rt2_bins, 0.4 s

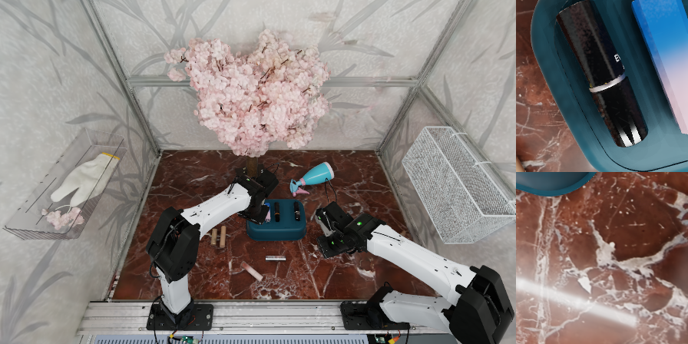R 192 -171 105, 21 9 -97, 31 -95 -2, 38. L 303 82 115, 22 2 -98, -40 -91 -11, 34. Camera -117 60 889, 63 0 -77, 0 -100 0

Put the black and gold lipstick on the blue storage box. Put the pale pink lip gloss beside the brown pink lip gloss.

0 119 173 125 124 140 156 153 120 173 121 117 144 82 159
